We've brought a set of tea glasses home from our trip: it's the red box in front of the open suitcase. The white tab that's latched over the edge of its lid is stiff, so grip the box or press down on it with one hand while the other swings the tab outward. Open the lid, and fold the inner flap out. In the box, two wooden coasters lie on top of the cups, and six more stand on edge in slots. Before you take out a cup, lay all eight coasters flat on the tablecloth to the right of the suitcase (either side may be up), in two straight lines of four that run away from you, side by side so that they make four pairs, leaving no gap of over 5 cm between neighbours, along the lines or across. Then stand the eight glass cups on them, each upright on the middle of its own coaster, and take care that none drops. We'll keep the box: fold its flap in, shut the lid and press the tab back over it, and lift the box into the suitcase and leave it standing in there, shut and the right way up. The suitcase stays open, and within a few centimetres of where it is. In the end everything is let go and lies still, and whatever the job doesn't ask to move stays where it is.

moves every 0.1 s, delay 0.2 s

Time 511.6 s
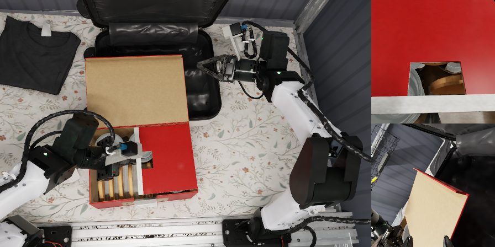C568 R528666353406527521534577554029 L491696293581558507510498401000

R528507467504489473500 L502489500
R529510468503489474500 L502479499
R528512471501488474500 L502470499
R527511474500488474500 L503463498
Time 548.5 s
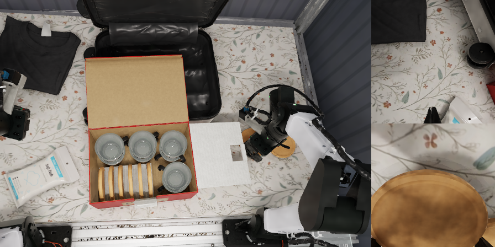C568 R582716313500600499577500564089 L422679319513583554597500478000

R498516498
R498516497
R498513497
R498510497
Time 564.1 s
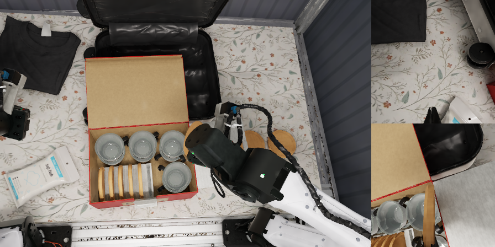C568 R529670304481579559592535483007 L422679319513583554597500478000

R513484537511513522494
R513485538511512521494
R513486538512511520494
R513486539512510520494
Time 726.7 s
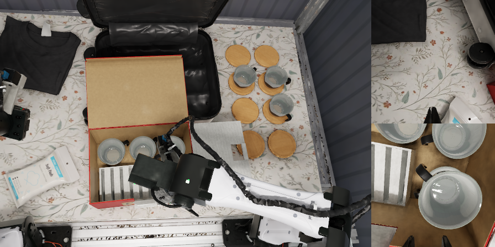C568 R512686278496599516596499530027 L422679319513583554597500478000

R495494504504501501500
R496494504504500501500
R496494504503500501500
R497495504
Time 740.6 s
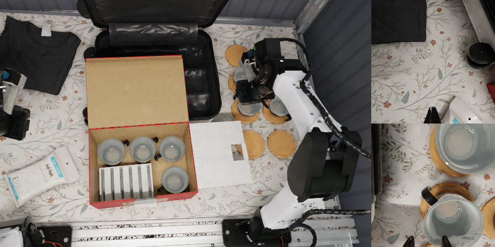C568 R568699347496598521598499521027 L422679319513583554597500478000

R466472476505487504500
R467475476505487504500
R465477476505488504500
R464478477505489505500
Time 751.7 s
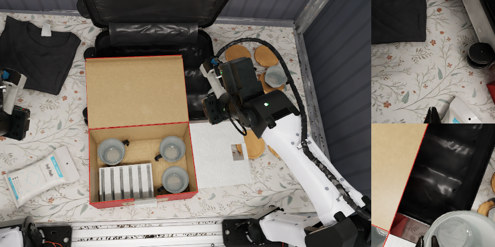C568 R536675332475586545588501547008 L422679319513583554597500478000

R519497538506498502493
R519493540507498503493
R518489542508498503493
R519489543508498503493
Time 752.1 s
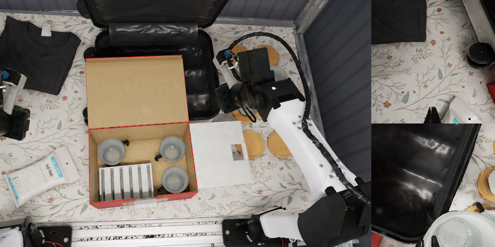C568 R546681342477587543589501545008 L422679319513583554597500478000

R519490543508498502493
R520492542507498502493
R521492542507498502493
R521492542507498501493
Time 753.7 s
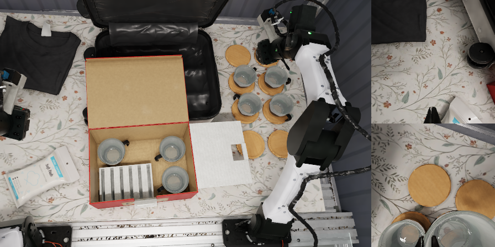C568 R581692388480584550592500538008 L422679319513583554597500478000

R513496520
R510500516
R508502513
R510503517
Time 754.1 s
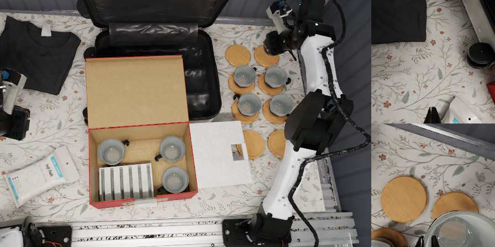C568 R590695397481584551593499536008 L422679319513583554597500478000

R504501511
R501503505
R498502502
R497502504
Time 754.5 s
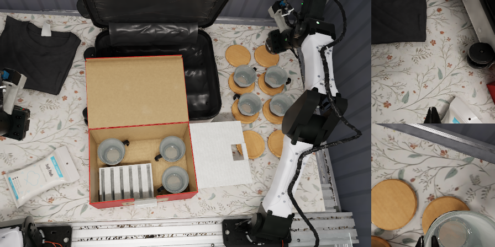C568 R593699401481584550593500536008 L422679319513583554597500478000

R497504504
R496503504503499501493
R497501506503499501493
R497500506504499501493
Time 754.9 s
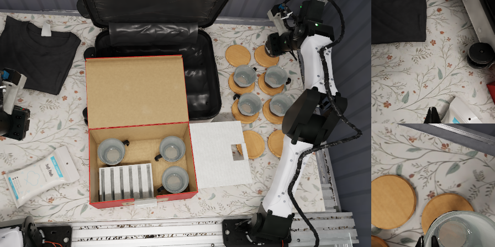C568 R593702401480585549593501536008 L422679319513583554597500478000

R499496508505499501493
R498496507504499501493
R497492506504499501493
R497490506504499501493
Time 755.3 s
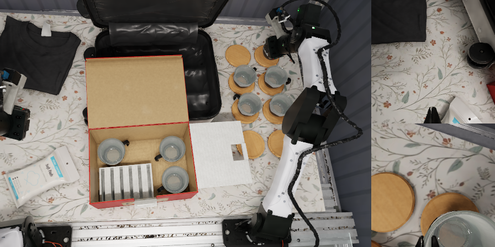C568 R593705401480585548593501536008 L422679319513583554597500478000

R497491506504499501493
R497491505504499501493
R497491505503499501493
R498492504503499501493
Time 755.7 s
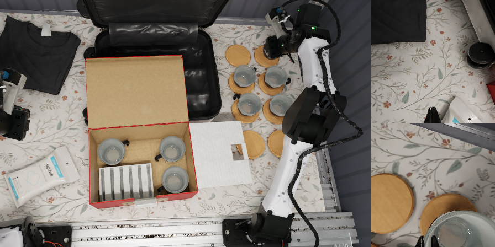C568 R593705401480585549593500536008 L422679319513583554597500478000

R498492503
R499492503
R500493502
R500493501
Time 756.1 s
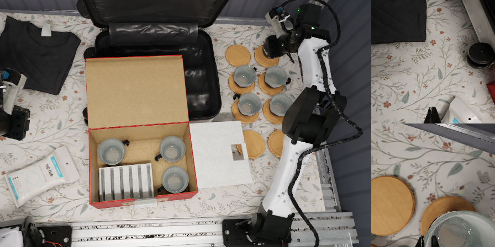C568 R593705402479584550593501537008 L422679319513583554597500478000

R500494501
R500494501
R501494501
R501495501
R501494501
R500495501
R500495501
R500495500
R501495500
R500495500
R500496500
R500496500
R501497500
hold
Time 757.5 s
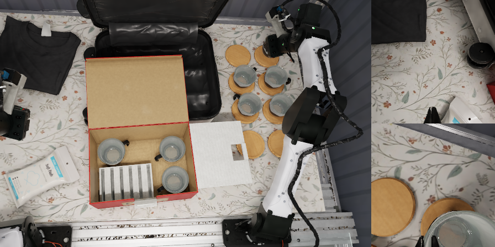C568 R593704402479583551593501537008 L422679319513583554597500478000

hold
R500502500
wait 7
R500507502
R500512503
R500515504
R500518504
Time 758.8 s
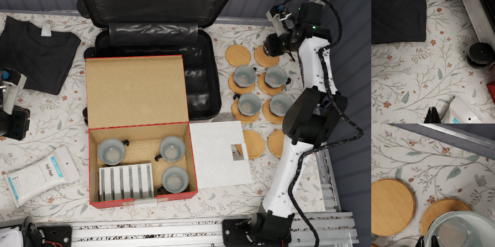C568 R593703402479583552593500537008 L422679319513583554597500478000

R500520503
R500524501
R500528500497500501493
R500531499496500501493
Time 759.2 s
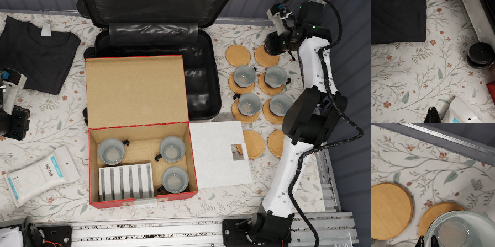C568 R593702404479582554593499537008 L422679319513583554597500478000

R499533497495500501493
R498533496495500501493
R498533496494500501493
R499531496494500501493
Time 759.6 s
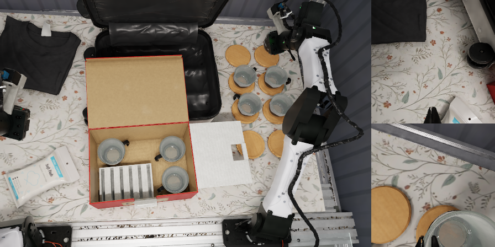C568 R593702405480581555593498537008 L422679319513583554597500478000

R499528496495500501493
R500528496495501501493
R499526496495500501493
R499521497496500501493
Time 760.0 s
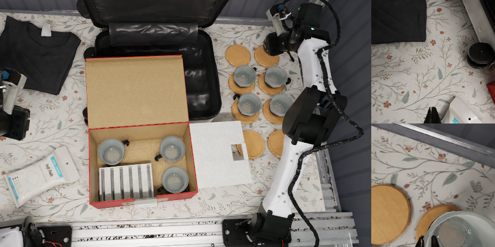C568 R593704405480581555593498537008 L422679319513583554597500478000

R500512498497500501493
R500503498
hold
hold
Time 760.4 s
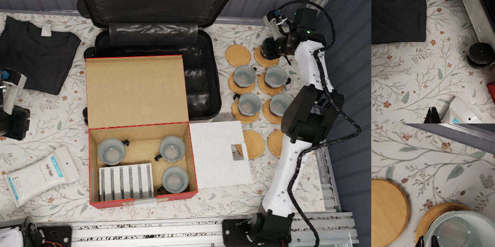C568 R593710404479583552593500537008 L422679319513583554597500478000

R499500499499500500520
R499500499499500500520
R500500499499501500516
hold
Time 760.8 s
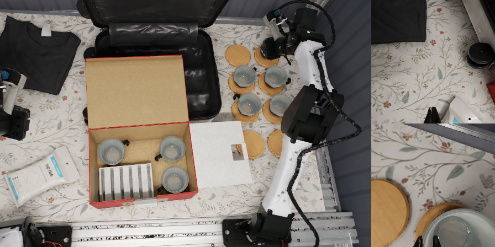C568 R593710404479583552593500537018 L422679319513583554597500478000

hold
hold
R500488499
R501475500
R499462498
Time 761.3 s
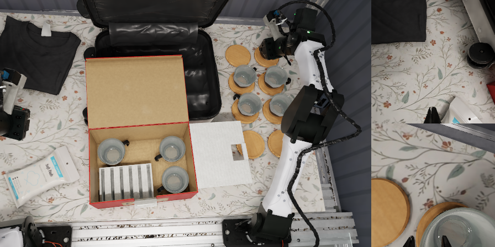C568 R593710403479583551593501537026 L422679319513583554597500478000

R496458494
R486471480498502500500
R477477470498503500500
R469477464499504500500
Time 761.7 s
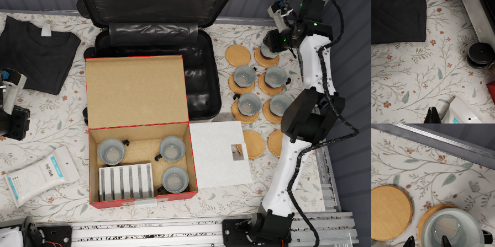C568 R593701404479582553593500537026 L422679319513583554597500478000

R466463473506504499500
R467457480510504498500
R470461480510505498500
R471467479509505498500
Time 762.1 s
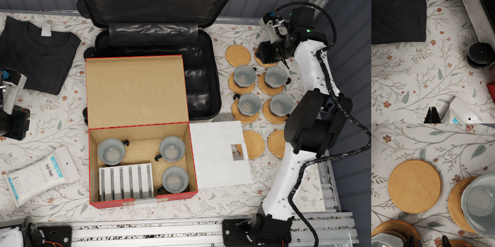C568 R584701390479587545594505534026 L422679319513583554597500478000

R472471477508506498500
R471472476507506498500
R471471476507506499500
R471471475507506499500
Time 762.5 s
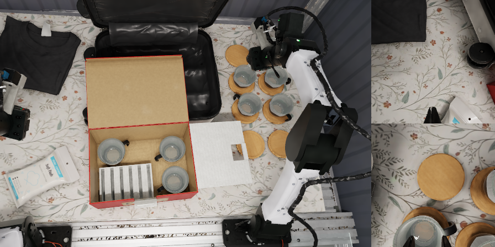C568 R574696380482586547595503531026 L422679319513583554597500478000

R472473474507506499500
R472475472506507499500
R472476472506507499500
R473477472506507500500
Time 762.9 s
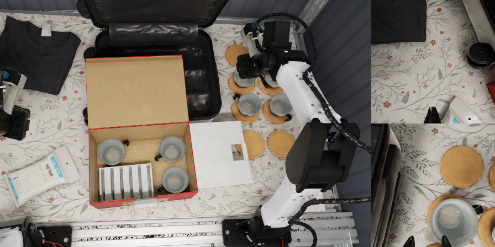C568 R564691371484586549596502528026 L422679319513583554597500478000

R474478472506507500500
R474479472505507500500
R474479471505508500500
R473482470505508499500
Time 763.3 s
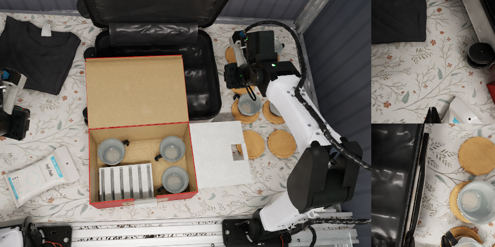C568 R554687360486585550597501525026 L422679319513583554597500478000

R474485467503508499500
R475487468503509499500
R476488468503509499500
R476490468503510499500
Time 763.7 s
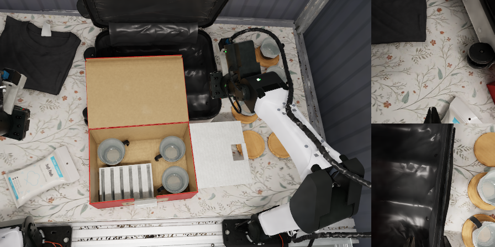C568 R543683351488584553598501522026 L422679319513583554597500478000

R476490468503510499500
R476491469503510499500
R477492470503510499500
R477493471503511499500
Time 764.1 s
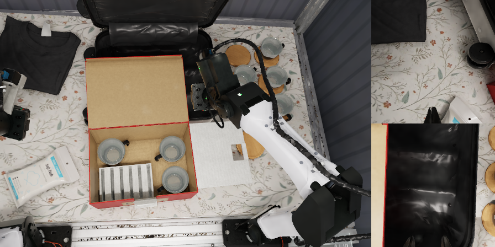C568 R531682341490584553598500519026 L422679319513583554597500478000

R477492473503511500500
R475492475504511500500
R474492478504511500500
R472496479504511499500
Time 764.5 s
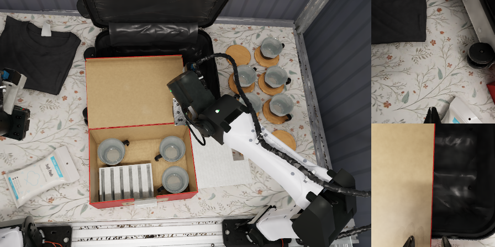C568 R521682330492585553599500514026 L422679319513583554597500478000

R473498479504511498500
R473499479504511498500
R473498480504511499500
R473498480504511499500
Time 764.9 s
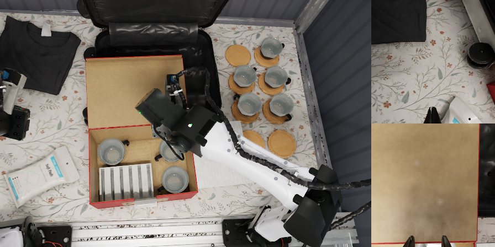C568 R508682321495585553600500510026 L422679319513583554597500478000

R474498480505511499500
R474499480505511498500
R474499480505511498500
R486498488504509497500
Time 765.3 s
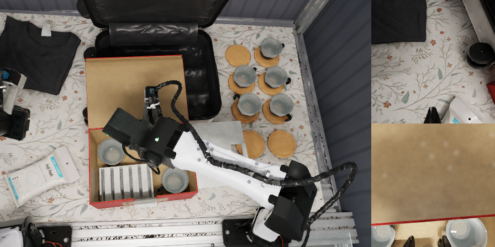C568 R496684313498585553600501504026 L422679319513583554597500478000

R490497489504508497500
R493497490505507497500
R489496490505506497500
R494497491505504496500
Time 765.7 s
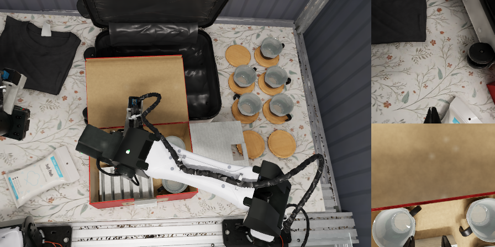C568 R487685308500585553600502497026 L422679319513583554597500478000

R497497494505504496500
R500496496505504496500
R497496496505504496500
R497497496505503496500
